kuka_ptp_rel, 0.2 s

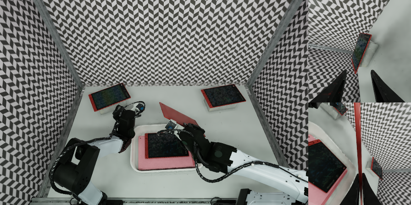R joints 58 72 53 -17 42 -27, 283 -69 227, 89 14 -44, 44 -54 72, 5. L joints -24 93 41 32 -43 55, 426 236 149, 90 33 -29, -13 -43 -89, 53. Camera -111 49 882, 63 2 -78, 1 -100 -2

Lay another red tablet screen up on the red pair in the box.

R: PTP_REL {A1 3.49, A2 4.19, A3 4.75, A4 -6.90, A5 1.28, A6 -1.74}
R: GRIP(0.0)
L: PTP_REL {A1 2.48, A2 5.57, A3 -0.92, A4 10.59, A5 1.19, A6 2.34}
L: GRIP(53.8)
